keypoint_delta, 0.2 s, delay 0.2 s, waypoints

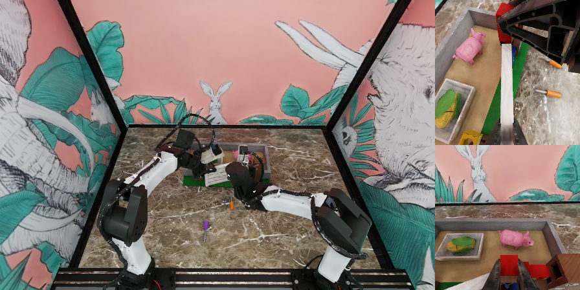R 97 711 506, 5 32 95, 100 0 -6, 18. L -13 738 481, 70 69 19, 27 -1 -96, 12. Camera 884, 0 77 64, 100 -1 0

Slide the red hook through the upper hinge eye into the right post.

R506501500517500499482501501 L506498499497500514503500491
